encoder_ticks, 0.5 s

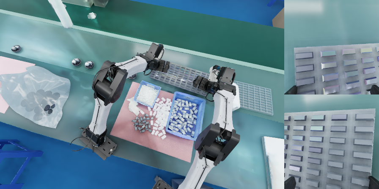R joints 12 146 131 -45 -17 0, 591 -60 59, 42 38 -82, 33 -91 -26, 95. L joints 1 126 92 -16 9 -16, 564 208 57, 63 -14 -76, 12 -95 28, 95. Camera 63 -7 798, 33 24 -91, 59 -81 0
2181,3709,3543,1540,1857,2053,95,2054,3480,3089,1862,2146,1865,95

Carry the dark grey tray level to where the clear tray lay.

2182,3666,3543,1524,1827,2043,94,2043,3437,3090,1842,2155,1863,95
